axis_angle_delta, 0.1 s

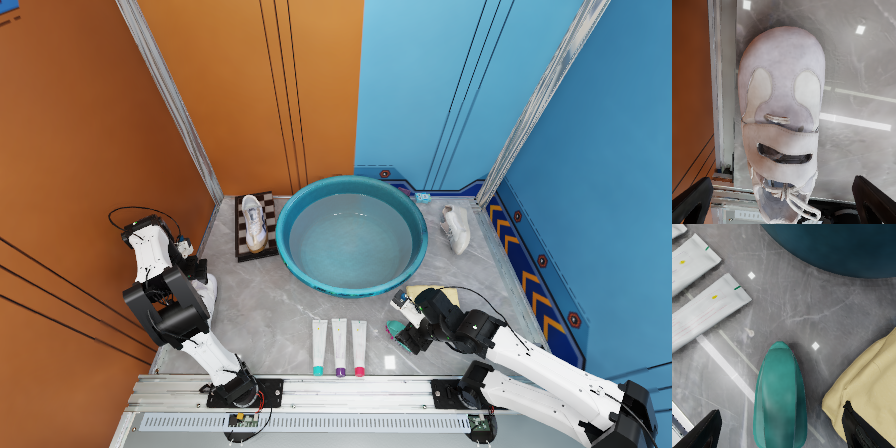R 153 -144 88, 34 36 -87, 73 -68 0, 84. L 262 504 131, -6 -1 -100, 20 -98 0, 96. Camera -124 57 882, 64 1 -77, 1 -100 0

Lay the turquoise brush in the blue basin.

right position: 0.0 0.1 0.4; rotation: 0.95 -0.32 0.06 0.4; gripper: 8.3
left position: -0.6 0.0 -0.1; rotation: -0.46 0.89 0.02 1.6
